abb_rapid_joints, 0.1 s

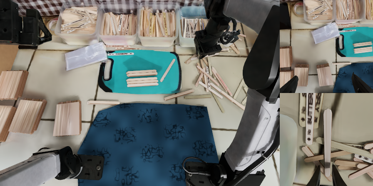R joints 3 131 103 -62 2 77, 442 -210 25, 2 -2 -100, -96 -28 -1, 18. L joints 12 77 94 -82 6 11, 276 271 299, 45 0 -89, -1 -100 0, 92. Camera 53 2 555, 36 4 -93, 6 -100 -2
T_ROB_R: MoveAbsJ [3.2,130.9,103.1,-61.8,1.7,77.0], vmax, fine, tool0;
T_ROB_R: g_MoveTo 18.3;
T_ROB_L: MoveAbsJ [11.6,76.5,93.9,-81.8,5.8,11.2], vmax, fine, tool0;
T_ROB_L: g_MoveTo 91.8;

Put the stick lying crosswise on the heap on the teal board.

T_ROB_R: MoveAbsJ [3.1,131.7,102.4,-61.4,1.2,76.9], vmax, fine, tool0;
T_ROB_R: g_MoveTo 18.7;
